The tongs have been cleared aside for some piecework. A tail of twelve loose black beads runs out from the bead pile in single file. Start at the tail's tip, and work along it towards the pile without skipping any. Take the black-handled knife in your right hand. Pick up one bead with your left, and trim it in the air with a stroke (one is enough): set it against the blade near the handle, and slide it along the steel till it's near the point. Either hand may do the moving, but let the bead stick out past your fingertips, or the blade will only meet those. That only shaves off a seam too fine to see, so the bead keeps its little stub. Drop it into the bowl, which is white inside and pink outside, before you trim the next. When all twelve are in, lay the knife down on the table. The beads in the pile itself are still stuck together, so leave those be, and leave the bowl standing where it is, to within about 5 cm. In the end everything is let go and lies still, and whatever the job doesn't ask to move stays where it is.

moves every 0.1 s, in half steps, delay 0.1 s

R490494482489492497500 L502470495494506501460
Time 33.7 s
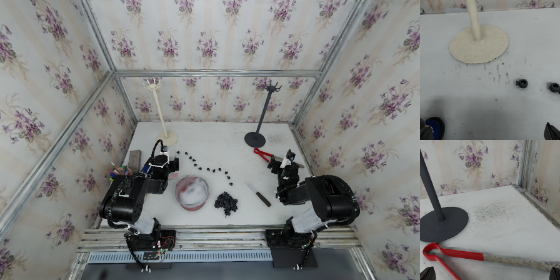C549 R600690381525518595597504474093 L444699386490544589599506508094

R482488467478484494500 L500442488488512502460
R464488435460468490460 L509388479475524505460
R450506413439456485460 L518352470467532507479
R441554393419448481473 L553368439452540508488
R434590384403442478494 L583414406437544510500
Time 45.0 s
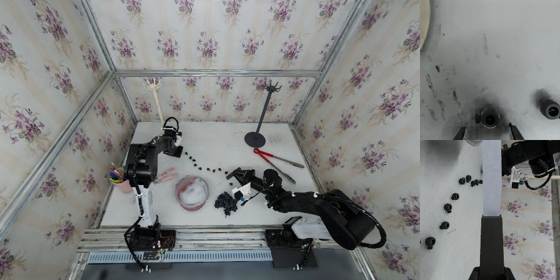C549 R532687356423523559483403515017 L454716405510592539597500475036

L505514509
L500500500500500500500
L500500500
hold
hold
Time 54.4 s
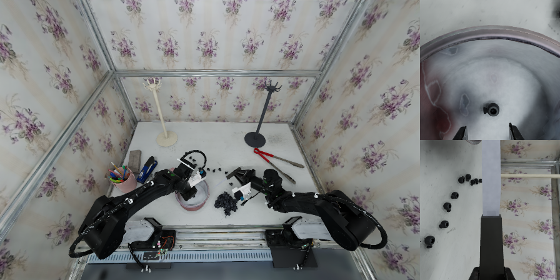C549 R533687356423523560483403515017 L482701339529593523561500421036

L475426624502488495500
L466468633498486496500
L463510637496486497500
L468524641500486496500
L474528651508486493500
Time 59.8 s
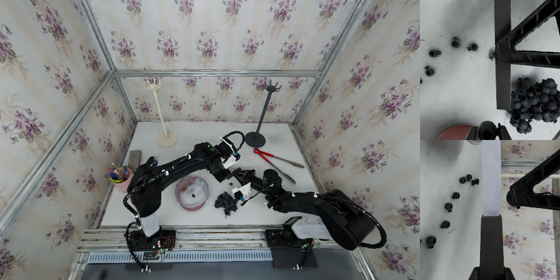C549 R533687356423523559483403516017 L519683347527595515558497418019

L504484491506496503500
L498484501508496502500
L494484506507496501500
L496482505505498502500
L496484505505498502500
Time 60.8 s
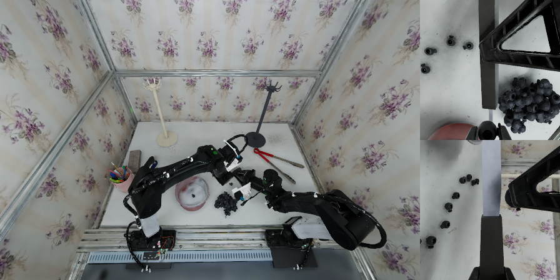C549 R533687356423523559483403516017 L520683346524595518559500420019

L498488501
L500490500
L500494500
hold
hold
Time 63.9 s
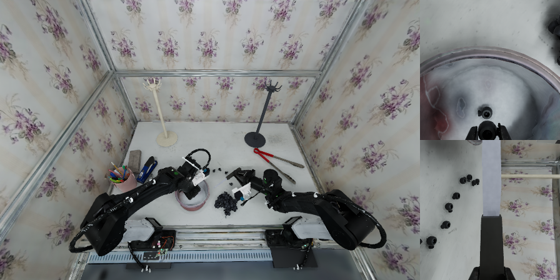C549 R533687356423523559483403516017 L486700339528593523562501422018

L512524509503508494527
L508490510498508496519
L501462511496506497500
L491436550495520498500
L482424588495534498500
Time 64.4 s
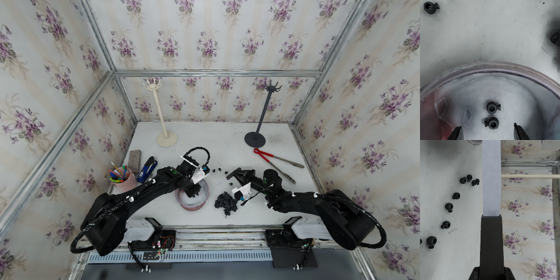C549 R533687356423523559483403516017 L487695344532591527561502420043

L470462619494554501500
L467506626490574503500
L470554619488586502500
L473574617490592499500
L480580609493592495500
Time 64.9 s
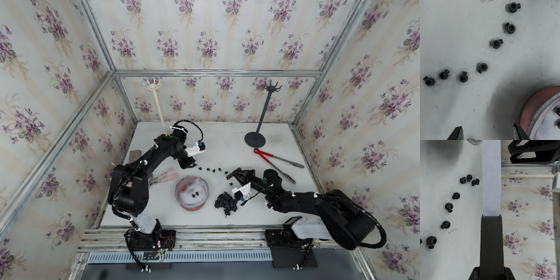C549 R533687356423523559483403516017 L479690373535592517539502408043

L482582604493590492500
L485578584492580490500
L485576563490570490500
L489576522488552491500
L496578493486536492500
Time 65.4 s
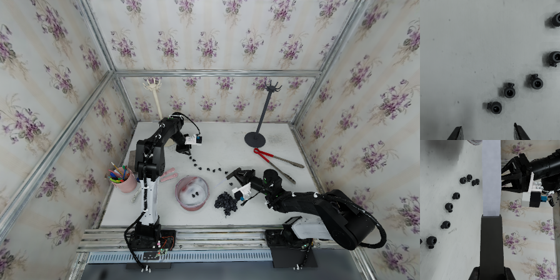C549 R533687356423523559483403516017 L474703402539592503493506400043

L501574470484522491500
L505568472484514491500
L504568475484508491500
L505570477484506493500
L505562477484504493500
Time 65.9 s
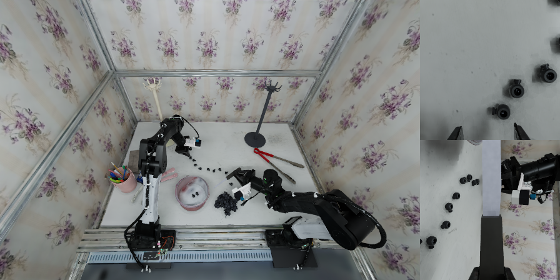C549 R533687356423523559483403516017 L473709401539592498485504401043

L504552477486504492500
L505544479486504492500
L504542477486504492500
L504542477486502492500
L504542477484502493500
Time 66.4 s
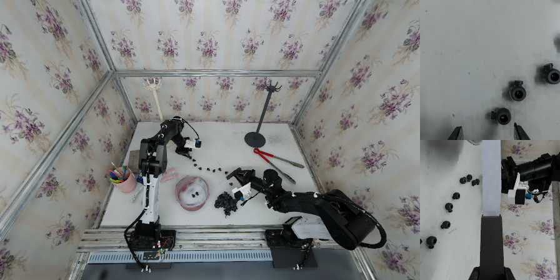C549 R533687356423523559483403516017 L473711400539592498484504401043

L503536480487502493500
L501524486491502496500
L500506491
L502496499
L500496500
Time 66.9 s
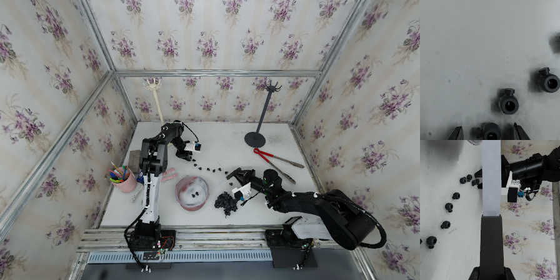C549 R533687356423523559483403516017 L474716398542591492483499401043

hold
hold
hold
hold
hold
L499496503
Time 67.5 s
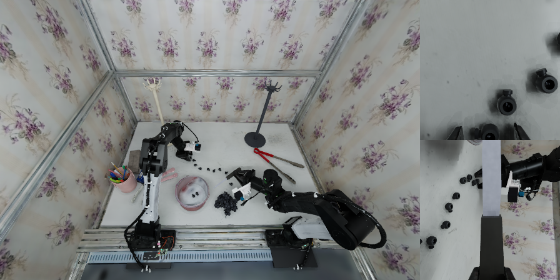C549 R533687356423523559483403516017 L474716397542590491483498401043

L499498503
hold
hold
hold
L499500503500498500468
L499500503500498500468
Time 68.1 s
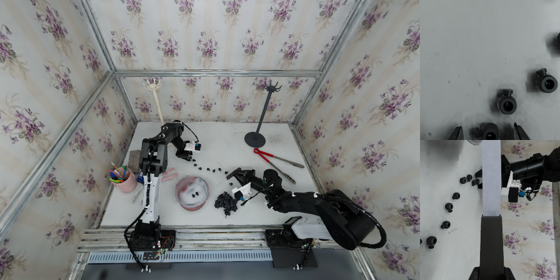C549 R533687356423523559483403516017 L474716398542590491483499401037

L501500502500498500482
L500500500500500500493
L500500500500500500493
L500500500500500500493
L504470498501492502490
L508442493499482503490
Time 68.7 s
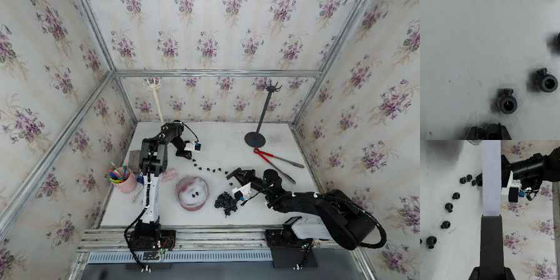C549 R533687356423523559483403516017 L474716398542590492484498401019

L537410459500468504504
L565382428501458506500
L594370400505452509490
L612374402508450507490
L609396403507444508504
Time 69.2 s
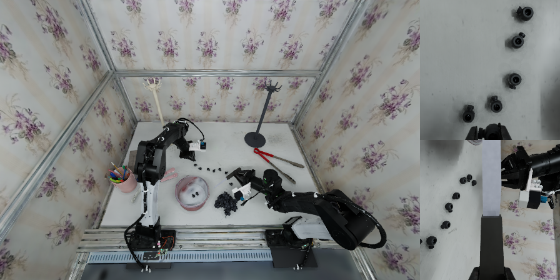C549 R533687356423523559483403516017 L486698382539592498503496400019

L596414406504440507500
L592418406503436510490
L589414405503434510490
L586426407504436507504
L577440407504436507500
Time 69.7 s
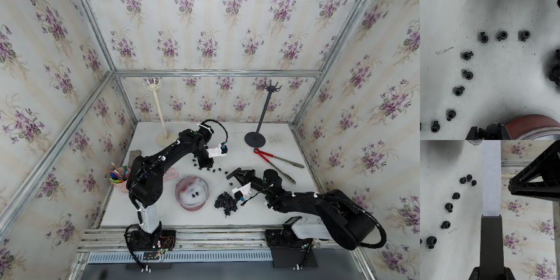C549 R533687356423523559483403516017 L506684362534594507528497404019

L561464428506440506490
L549482443507446505490
L533488468508454502504
L523490483511464499500
L511488499510474497490
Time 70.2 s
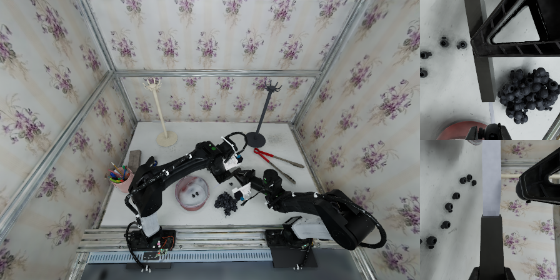C549 R533687356423523559483403516017 L520682345525596512552497415019

L506488506511482496490
L501488511511488496504
L503488510511494496500
L502488508511496496490
L504488507511496496490
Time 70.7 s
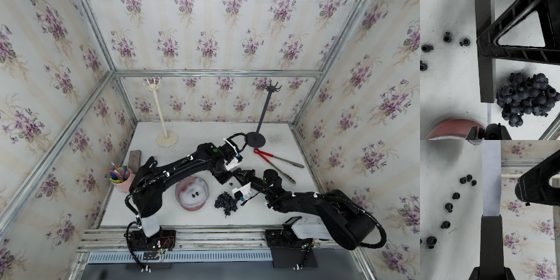C549 R533687356423523559483403516017 L520682345524596514558497419019

L503488505510498497504
L505486504507500496500
L502488504505500497490
L501494502
L500498500500500500504
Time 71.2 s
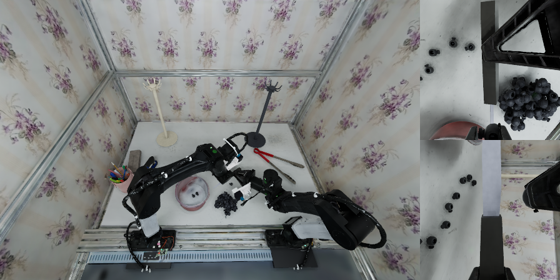C549 R533687356423523559483403516017 L520680346525595519559500419019

hold
L499502498498500501490
L500514500
L501524502
L502532504
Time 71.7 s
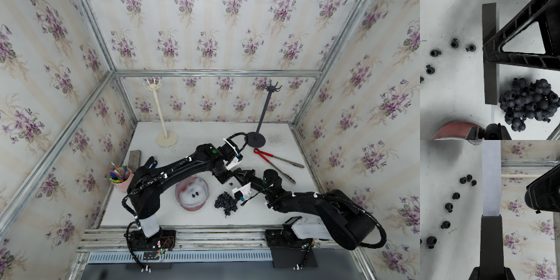C549 R533687356423523559483403516017 L520681346525595519559500419019

L505530504
L505524504
L502520504
L490516494
L482512487
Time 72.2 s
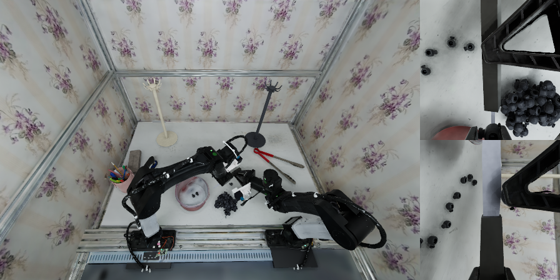C549 R533688356423524559482403516017 L520685346525595519559500419019

R498496501 L467510477
R498494501 L459510470
R498494501 L452512467
R498496501 L451514465
L453516464
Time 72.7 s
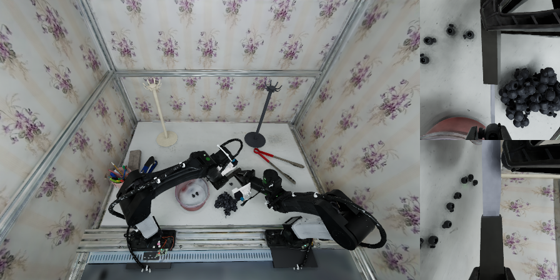C549 R533688356423524559482403516017 L515685342527594520559500419019

L453518464
L453514464
L456510465
L441502476496500502490
L427496483499500498490
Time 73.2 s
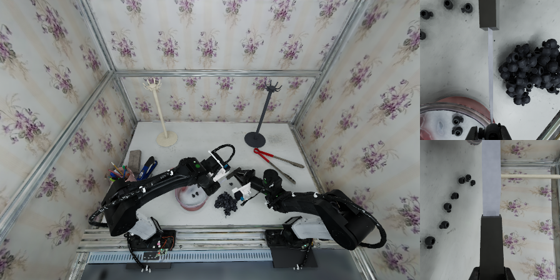C549 R533687356423523559483403515017 L506686336526594520559500419019

R500504500 L405506514501502497490
R500504500 L388520541503504496490
R500504500 L410556543501508497490
R500504500 L443582529502514495490
R499504498 L481584515502518492490
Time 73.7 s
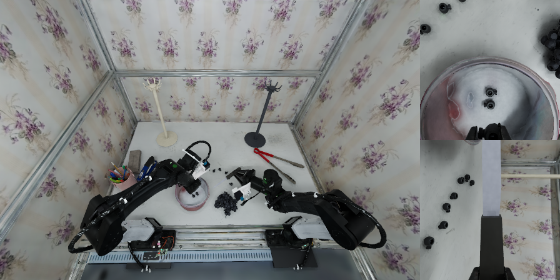C549 R533687356423522559484403515017 L485691340525594523565501424019

R500504500 L500570516507516487490
R500504500 L508544523508512486490
L513530523509510488490
L512516518506508490515
L511510512502508495515
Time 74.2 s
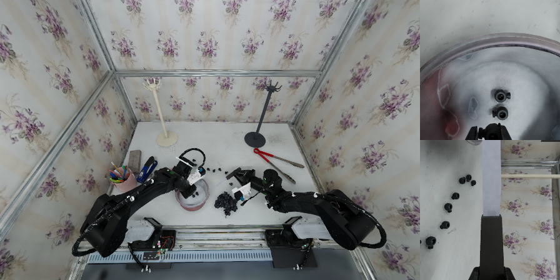C549 R533687356423523559483403516017 L482703341529593524561501421020

L509478511498506496511
L505450513496506497500
L504408544498496496500
L499382569498488496500
L493412607495468498500
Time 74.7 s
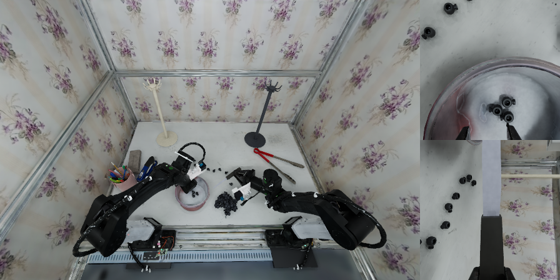C549 R533687356423523559483403516017 L483693347531591528562503422032

L486458629488450500500
L481528636485436502500
L478566642488428502500
L481590636496426500500
L486594636504428498500
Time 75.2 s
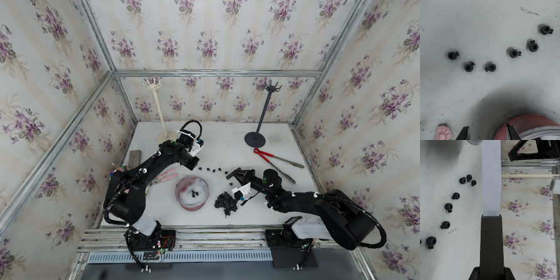C549 R533687356423523559483403516017 L482690372521592532584500445032

L488586623509434495500
L489574613511440496500
L491560587511458496500
L495556565511472496500
L494546542507484496500
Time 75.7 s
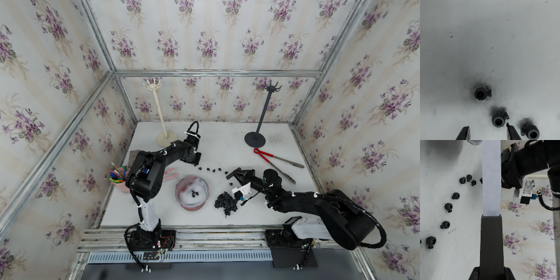C549 R533687356423523559483403516017 L480708388508592537597501476032

L493544529505490497500
L490548515500494500500
L488550507
L488542507
L488534507
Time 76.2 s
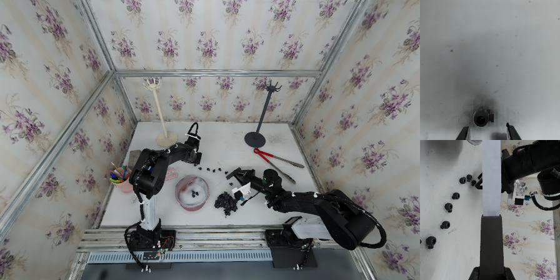C549 R533687356423523559483403516017 L481712392509591541598500480032

L488528507
L489526504
L488528502496496502500
L487528501495496503500
L487524501495496503500
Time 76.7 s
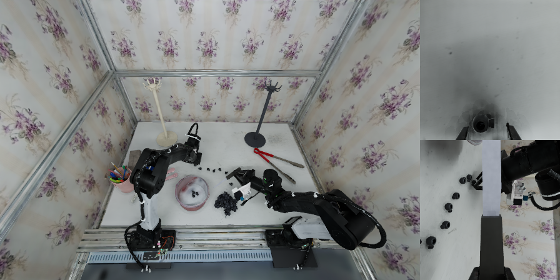C549 R533687356423523559483403516017 L481713393509590542598500480032

L491516500
L497504499
hold
hold
hold
L502498499502500499480
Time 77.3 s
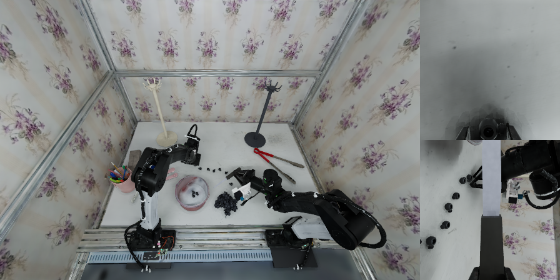C549 R533687356423523559483403516017 L479716393507591540598500482032

L502498499500502500480
L502498499500502500488
L502498499500502500494
L502498499500502500494
L502498499500502500494
L504472498500508500504
L506446494498516501500
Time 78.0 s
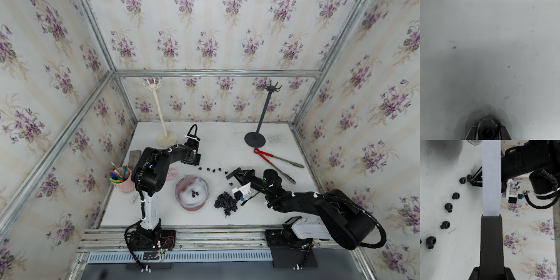C549 R533687356423523559483403516017 L479716392507591540598500482019

L532412467498530501500
L559380442498542501500
L584368417500550500500
L603376397497554499500
L599396386492552502500
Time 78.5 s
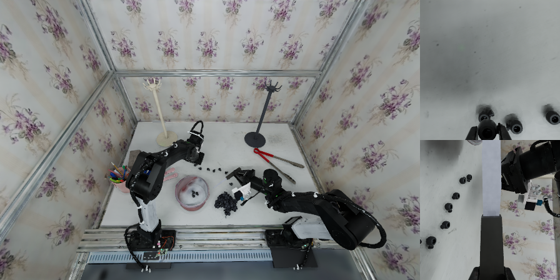C549 R533687356423523559483403516017 L487702385512592538593503464019

L590408382489550504500
L587408384489548504500
L584404383490548503500
L579418386492546502500
L572436390492544502500
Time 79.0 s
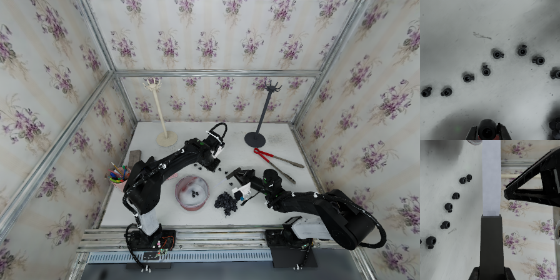C549 R533687356423523559483403516017 L508685364520594529577503436019

L557466405490536503500
L549486418492530502500
L536496441494522501500
L529500457496518500500
L516498475497510499500
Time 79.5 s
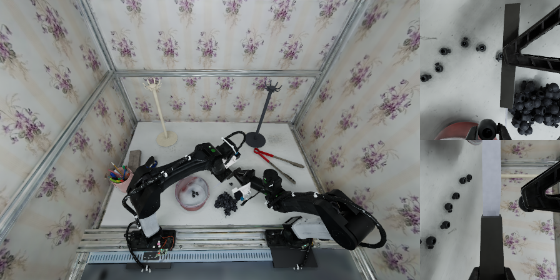C549 R533687356423523559483403516017 L519681349524595521563502422019

L510498485497508499500
L506498490497506499500
L506498490497506499500
L506498490497506499500
L506498490496504497500
L505498493
L503498494
